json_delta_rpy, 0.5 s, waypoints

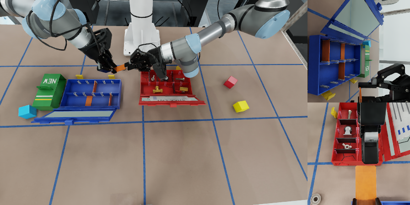R 376 -141 186, 0 42 -91, 100 -1 0, 31. L 383 -64 210, 0 -91 -42, -1 -42 91, 24. Camera 803 7 704, -41 7 -91, 5 100 5

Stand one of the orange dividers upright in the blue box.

{"right": {"position": {"x": 0.0, "y": -0.3, "z": -0.2}, "rotation": {"roll": 0.0, "pitch": 0.0, "yaw": 0.1}, "grip": 0.01}, "left": {"position": {"x": -2.6, "y": -18.1, "z": -9.4}, "rotation": {"roll": 0.1, "pitch": 0.2, "yaw": -0.2}}}
